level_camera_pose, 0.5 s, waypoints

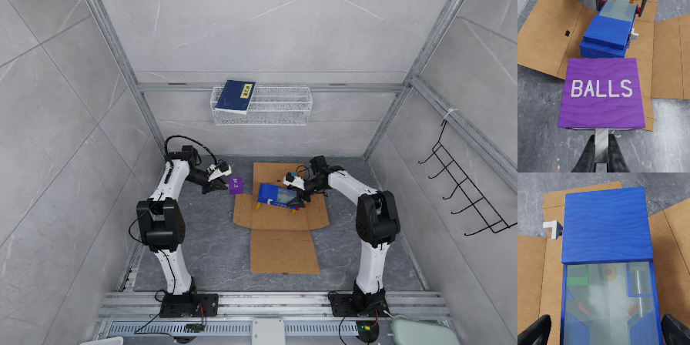R 142 788 519, -74 67 3, 12 8 99, 93. L -135 708 510, 73 67 10, 16 -1 -99, 9. Camera 889, 1 77 64, 100 -1 0
R536697380426567503512508599093 L466677377573567510516499401009

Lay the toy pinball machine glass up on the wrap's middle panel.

R535691381425566508511502599094 L466677377573567511515499401000
